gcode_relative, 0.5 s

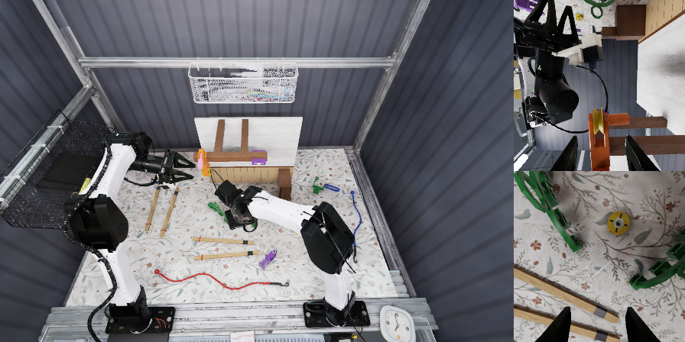R 297 1 90, 29 13 -95, 35 -94 -2, 48. L 375 151 288, 0 -95 -31, 100 -1 3, 40. Camera -131 -53 891, 64 -2 -77, -2 -100 0

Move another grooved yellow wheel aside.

T1 G91 G1 X51.1 Y2.0 Z-12.7 A0.2 B-0.3 C-0.2 S48.0
T2 G91 G1 X0.0 Y0.0 Z0.0 A0.0 B0.0 C0.0 S40.9
